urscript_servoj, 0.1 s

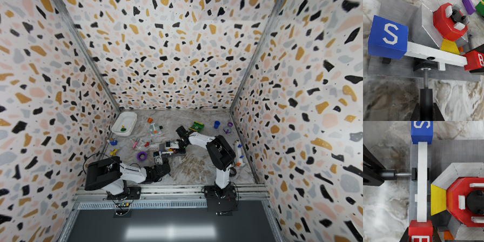R joints 37 107 68 -35 -26 -54, 263 -16 53, -6 50 -86, 100 8 -3, 21. L joints -71 90 24 14 -38 -76, 195 49 30, 74 -28 -61, 8 -86 50, 14. Camera -138 -48 898, 64 -2 -77, -1 -100 1
servoj([0.6475, 1.8654, 1.1806, -0.6180, -0.4612, -0.9391]) # right
rq_move(197) # right
servoj([-1.2380, 1.5788, 0.4270, 0.2490, -0.6545, -1.3250]) # left
rq_move(218) # left

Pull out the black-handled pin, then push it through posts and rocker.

servoj([0.6494, 1.8587, 1.1731, -0.6325, -0.4592, -0.9477]) # right
rq_move(255) # right
rq_move(255) # left
